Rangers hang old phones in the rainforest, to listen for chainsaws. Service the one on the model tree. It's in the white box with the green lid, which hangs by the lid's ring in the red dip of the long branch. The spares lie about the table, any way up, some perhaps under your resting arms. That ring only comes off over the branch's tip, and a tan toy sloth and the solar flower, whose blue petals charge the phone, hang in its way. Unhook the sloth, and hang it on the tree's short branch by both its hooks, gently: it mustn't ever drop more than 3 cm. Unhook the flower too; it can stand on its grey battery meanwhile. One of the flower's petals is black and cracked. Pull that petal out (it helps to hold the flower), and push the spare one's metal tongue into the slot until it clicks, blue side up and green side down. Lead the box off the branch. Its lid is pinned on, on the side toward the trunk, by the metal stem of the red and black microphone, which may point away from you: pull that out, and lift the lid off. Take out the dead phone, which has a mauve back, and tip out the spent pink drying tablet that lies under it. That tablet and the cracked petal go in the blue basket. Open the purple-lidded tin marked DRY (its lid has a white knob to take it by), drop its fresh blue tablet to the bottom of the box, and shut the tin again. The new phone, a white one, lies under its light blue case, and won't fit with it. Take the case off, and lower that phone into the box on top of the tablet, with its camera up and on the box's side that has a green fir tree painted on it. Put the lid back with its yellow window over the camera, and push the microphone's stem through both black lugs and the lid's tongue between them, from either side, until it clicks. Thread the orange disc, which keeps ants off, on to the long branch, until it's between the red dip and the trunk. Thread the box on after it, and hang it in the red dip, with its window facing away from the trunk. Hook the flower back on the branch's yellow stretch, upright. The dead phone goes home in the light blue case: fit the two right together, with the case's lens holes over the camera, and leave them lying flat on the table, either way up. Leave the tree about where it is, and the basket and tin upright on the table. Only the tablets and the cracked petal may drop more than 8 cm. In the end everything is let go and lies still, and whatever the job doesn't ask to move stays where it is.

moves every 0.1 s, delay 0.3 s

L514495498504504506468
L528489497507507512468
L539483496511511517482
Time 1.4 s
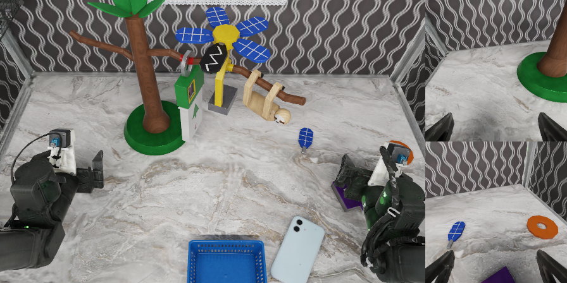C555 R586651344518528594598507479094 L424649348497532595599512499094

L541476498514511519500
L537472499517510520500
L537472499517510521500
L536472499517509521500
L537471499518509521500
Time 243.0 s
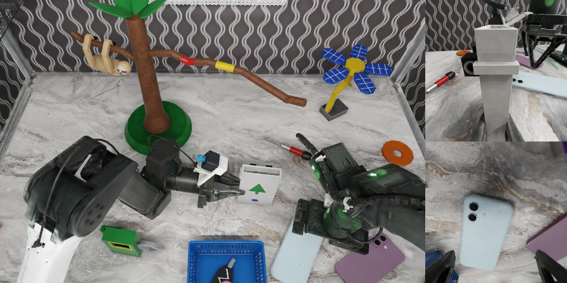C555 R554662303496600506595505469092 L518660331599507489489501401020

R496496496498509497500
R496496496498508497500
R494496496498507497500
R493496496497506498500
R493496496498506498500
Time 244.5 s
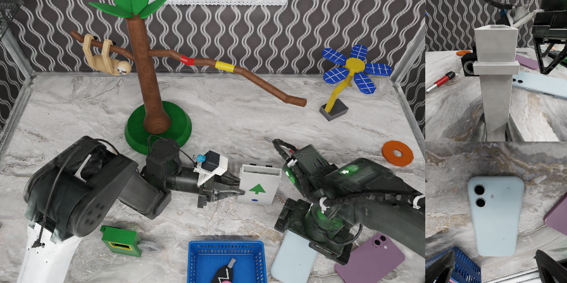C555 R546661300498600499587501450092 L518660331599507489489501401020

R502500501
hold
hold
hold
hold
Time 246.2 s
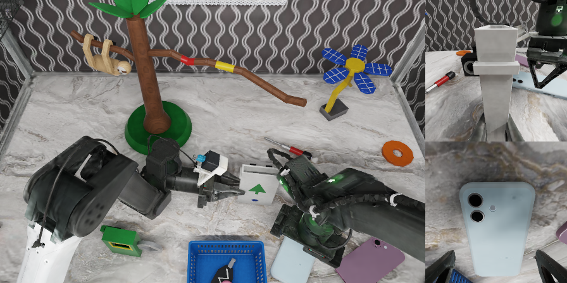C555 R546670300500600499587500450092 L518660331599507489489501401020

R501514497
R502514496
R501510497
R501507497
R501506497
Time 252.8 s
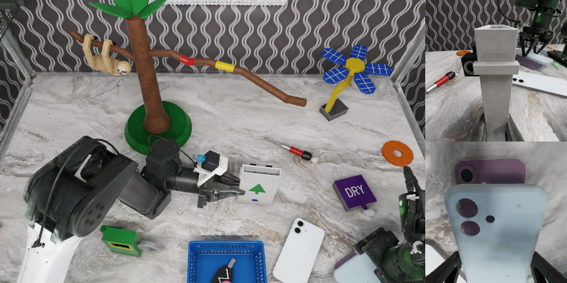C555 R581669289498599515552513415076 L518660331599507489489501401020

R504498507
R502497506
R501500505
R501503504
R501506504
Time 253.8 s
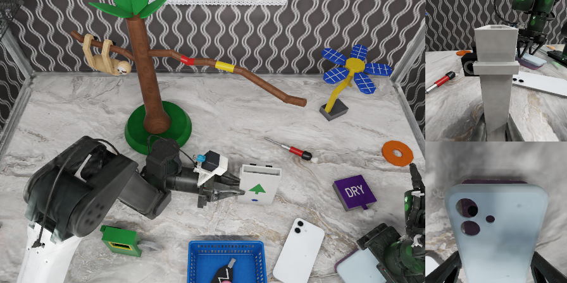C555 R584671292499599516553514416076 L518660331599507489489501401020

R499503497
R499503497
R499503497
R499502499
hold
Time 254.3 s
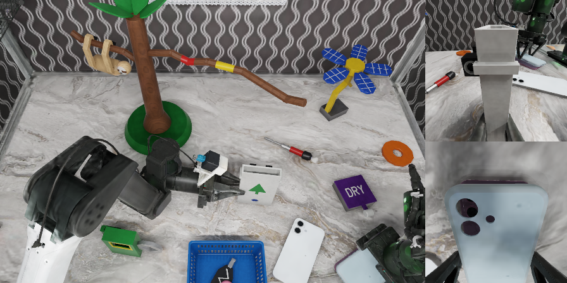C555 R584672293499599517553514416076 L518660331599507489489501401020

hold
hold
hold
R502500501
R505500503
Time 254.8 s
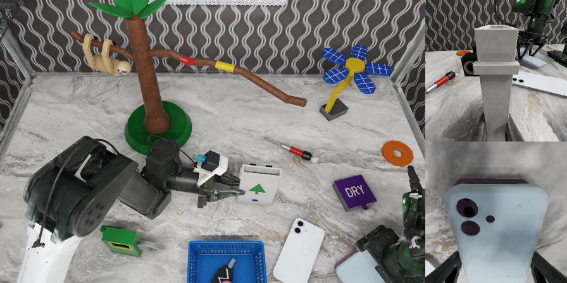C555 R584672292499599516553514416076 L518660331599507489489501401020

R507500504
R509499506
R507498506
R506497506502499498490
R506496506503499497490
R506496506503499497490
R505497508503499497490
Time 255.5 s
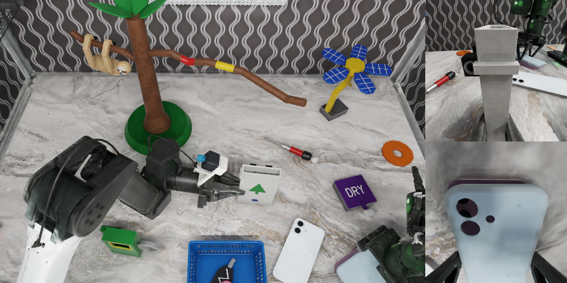C555 R584673292496599514552514415076 L518660331599507489489501401020

R503497511503499497490
R502497513503500497490
R501496515503500497490
R502496515503501497490
R502496514504501497490
R503496514505502498490
R503495514505502498490
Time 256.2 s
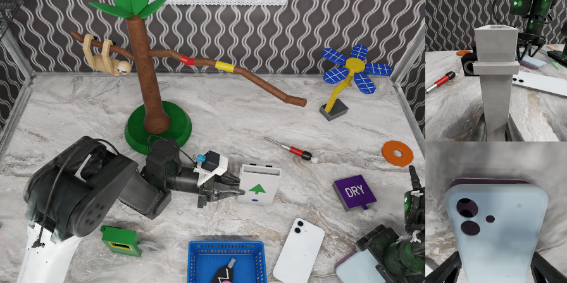C555 R584673292497599513553512416076 L518660331599507489489501401020

R503497514503502497490
R503498514501502496490
R503499513500502496490
R504500509498502496490
R504501505496503495490
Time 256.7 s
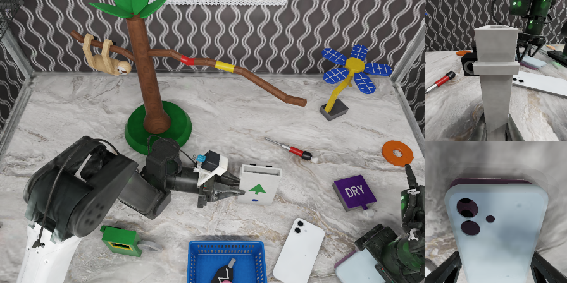C555 R584673293498599512554511416076 L518660331599507489489501401020

R505502502494502495490
R505503499493502494490
R506504496492502494490
R506504494493502494490
R507503493494502494490
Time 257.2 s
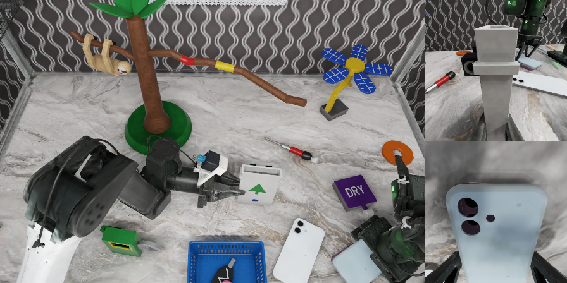C555 R583674297499600510553509416076 L518660331599507489489501401020

R507503492495502494490
R507503491495502494490
R508503491495501494490
R507503491496501495490
R507503491496501495490
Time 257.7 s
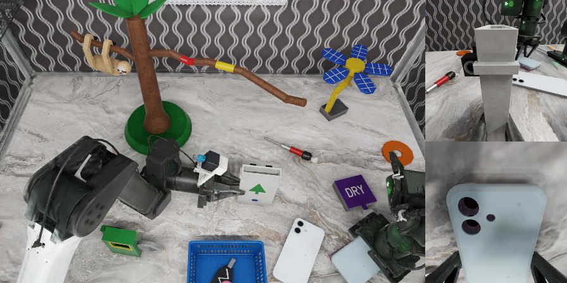C555 R583674298500600508553506415076 L518660331599507489489501401020

R507503491496501495490
R507503491496501496490
R507503491496501496490
R507503491496501496490
R507503492496501496490
R507503492496501496490
R505499493497501497490
R504495495497500497490
R502491495500501498490
R501487496503502498490
R497485495508503498490
R493485494512504499490
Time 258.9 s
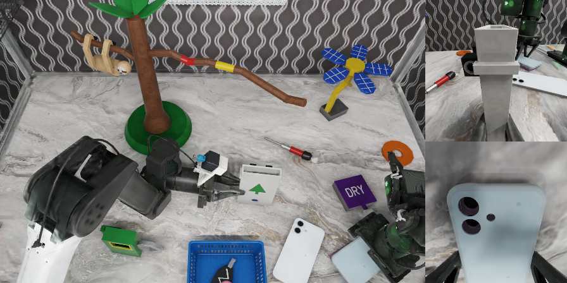C555 R583674298502600507552505415077 L518660331599507489489501401020

R493492491508503501490
R495497493503502502490
R496500495
R496501496
R495500496
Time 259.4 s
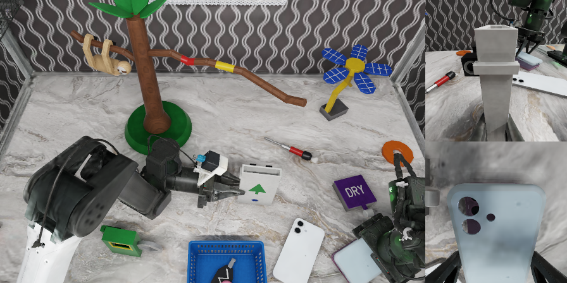C555 R583669297507598518550512414077 L518660331599507489489501401020

R495500496
R495500496
R496500497
R496500498
R497500499
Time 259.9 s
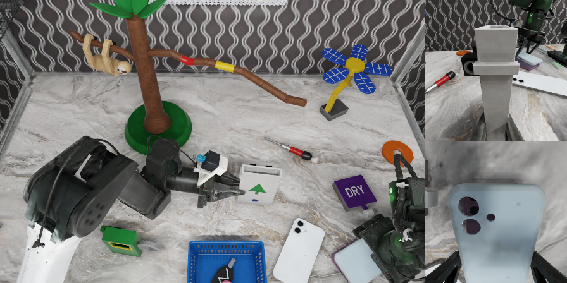C555 R583669297507598518549512413077 L518660331599507489489501401020

R498500500
hold
hold
hold
hold
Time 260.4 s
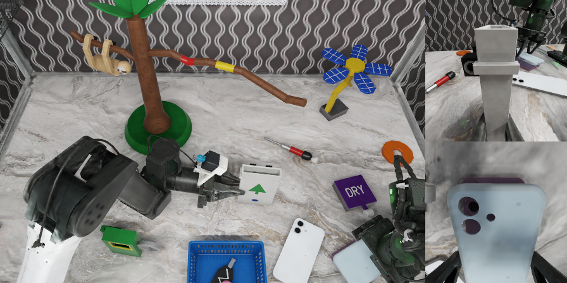C555 R582669296505598517549513413077 L518660331599507489489501401020

R501503502500500501490
R502506504500499503490
R502507505
R502508505
R502508505
R502507505501499501490
R503504505
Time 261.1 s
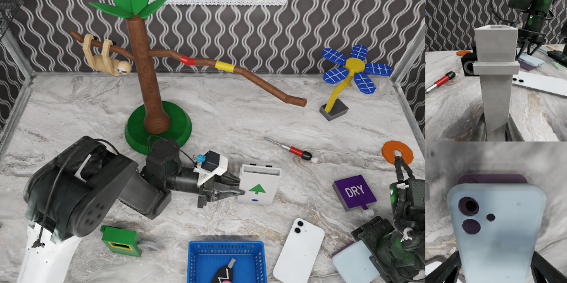C555 R582671296503599516549512414077 L518660331599507489489501401020

R503502506
R502500507
R501500508
R500500509
R499499510
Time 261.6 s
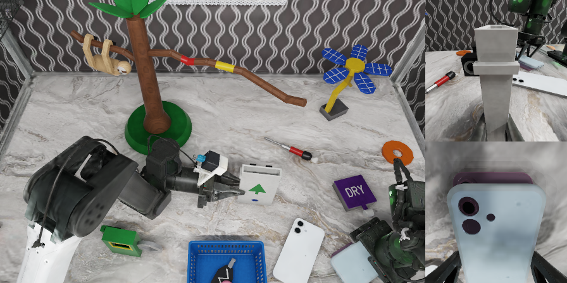C555 R582672296501599515549513414077 L518660331599507489489501401020

R500498510
R501497510
R501497510
R501497510
R501497509
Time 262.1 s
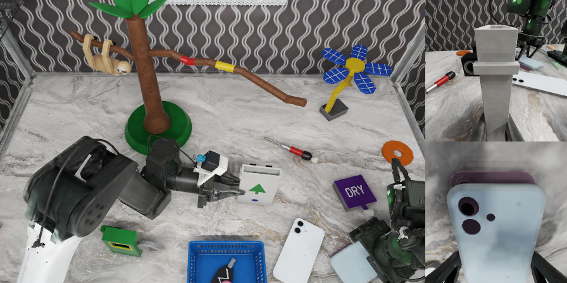C555 R582673296501599514549512414077 L518660331599507489489501401020

R501497507
R500497505
R500498503
hold
hold
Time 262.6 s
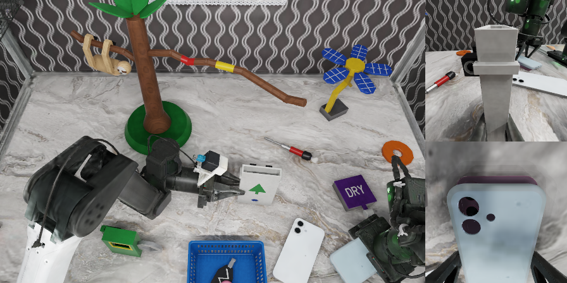C555 R582673298501599516549513414077 L518660331599507489489501401020

hold
R502500502500499500490
R503500503500498500490
R506500504
R507500504
R507500503
R505500502
R503500500
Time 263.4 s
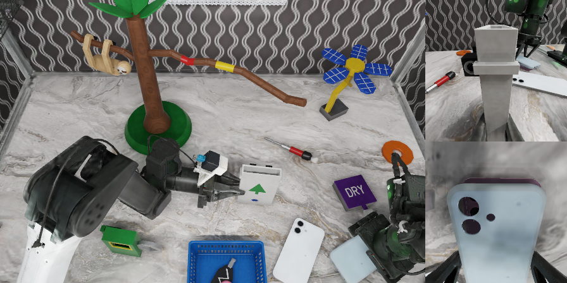C555 R582673299501599516550513414077 L518660331599507489489501401020

R502500500
R502500500
R502500500
R502500500
hold
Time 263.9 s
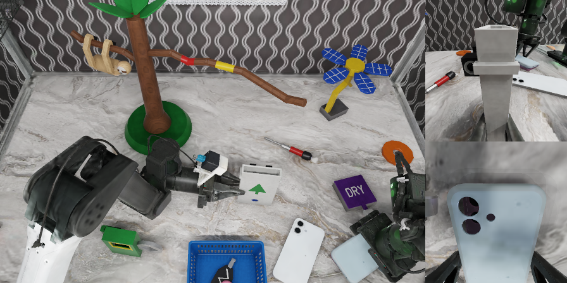C555 R583673300501599516551514415077 L518660331599507489489501401020

hold
hold
hold
R501501500499500499490
R501502499497500499490
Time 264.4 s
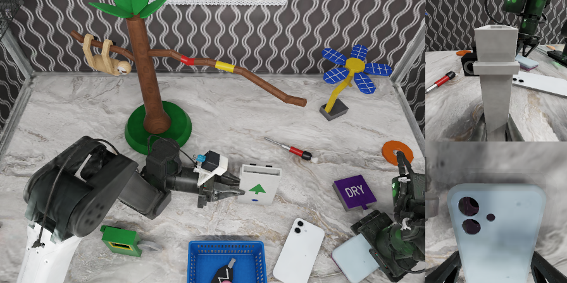C555 R583672300501599517551514415077 L518660331599507489489501401020

R501502500496501498490
R500502499496501497490
R500502498495501497490
R500503497495501497490
R500503496494501497490
R500503495494501496490
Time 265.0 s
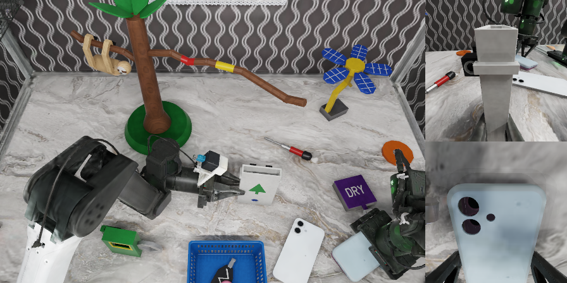C555 R584673301501599514551512415077 L518660331599507489489501401020

R500504494494502496490
R499504494493502497490
R499503494494502498490
R499503494495501498490
R499503492497501499490
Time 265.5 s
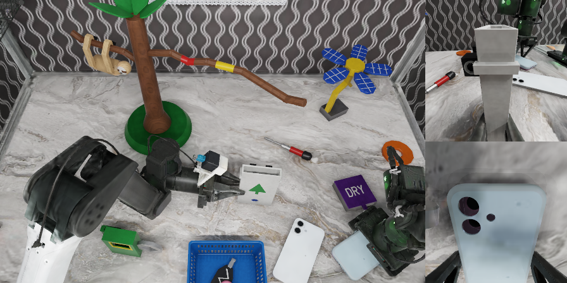C555 R584674302504599510551506414077 L518660331599507489489501401020

R499502492497501499490
R498502492497501499490
R499502492497501499490
R499502493
R501502494
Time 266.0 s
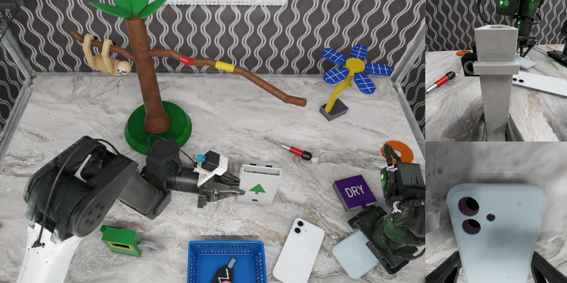C555 R584674302505600508551504414077 L518660331599507489489501401020

R500502495
R500502496
R500502496
R500501497
R500501498
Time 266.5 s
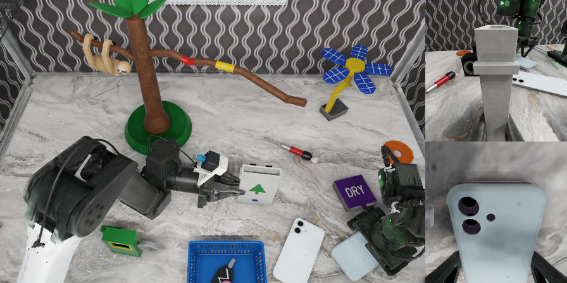C555 R584674301506600506550503413077 L518660331599507489489501401020

R500501498
R499501498
R499501498
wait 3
R499500500500499500490
R500499500500499498490
R501499501
R503498502
R504499503
R506499504
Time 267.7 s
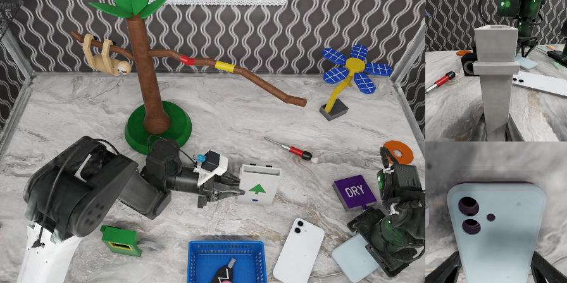C555 R584674300507600506550502414077 L518660331599507489489501401020

R506498505
R505498506
R505498506
R505498506
R505498506
R505498506
R504498506
R503498506
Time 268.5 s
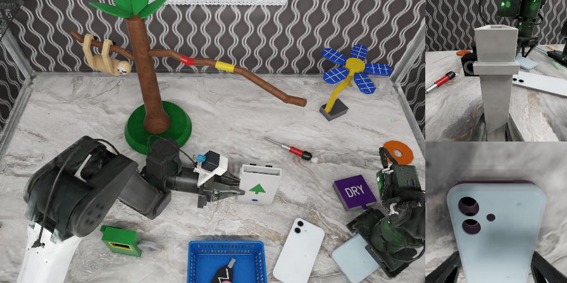C555 R584674300507600505551501414077 L518660331599507489489501401020

R502498505
R502498504
R501498504
R501498504
R501498504
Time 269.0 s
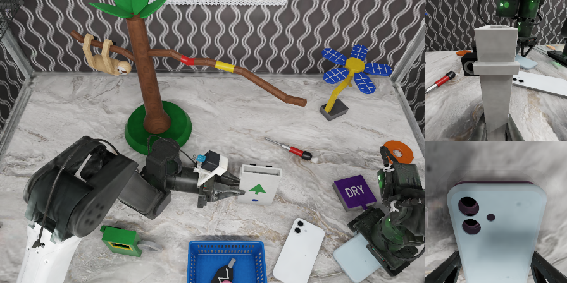C555 R585674301508600505551500414077 L518660331599507489489501401020

R500498503
R500499503
R500499502
R500499502
hold
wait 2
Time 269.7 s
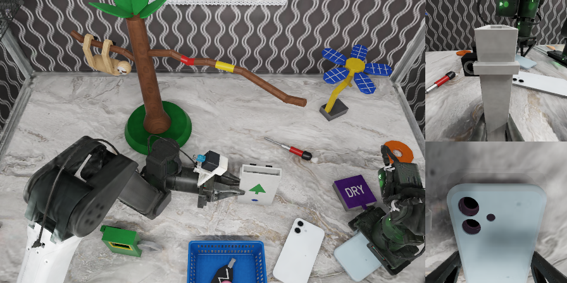C555 R585674301509599505551500414077 L518660331599507489489501401020

R500500501501500500514
R500500501501500500514
R500500501501500500513
hold
hold
hold
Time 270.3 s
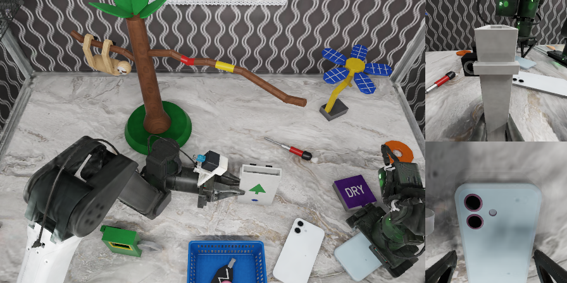C555 R585674302509599506551501414089 L518660331599507489489501401020

hold
R499500498
R499500498
R499501498
R499501498
R499501497
R499501498
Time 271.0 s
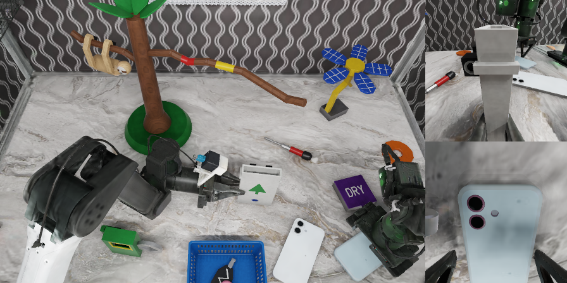C555 R585673302509599507551502414089 L518660331599507489489501401020

R499501498
R499501497
R499501498
R500501497
R500501498
R500501498
R497485497
R494469497498499501500
R482464505497493503500
R470467515495487505500
R472482510494488505500
R469493506491486507500
R466496507489484508500
